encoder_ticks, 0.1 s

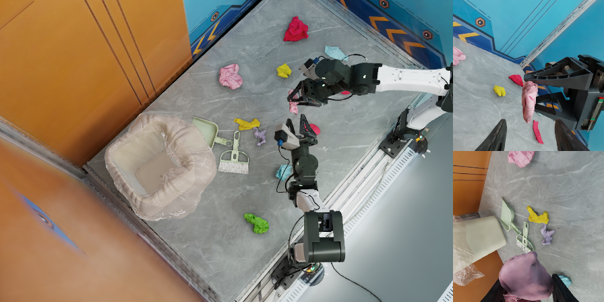R joints 30 88 72 -30 -12 79, 353 -59 189, 49 51 -71, -49 -51 -70, 46. L joints -47 91 30 61 -2 -45, 306 -8 187, 72 -70 -1, -49 -51 71, 51. Camera 190 471 1410, 17 -20 -97, -74 -67 1
2387,3051,2864,1708,1917,2946,46,1518,3082,2385,2741,2027,1532,51

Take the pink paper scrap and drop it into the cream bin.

2387,3051,2864,1708,1917,2946,41,1527,3139,2426,2773,2046,1534,48
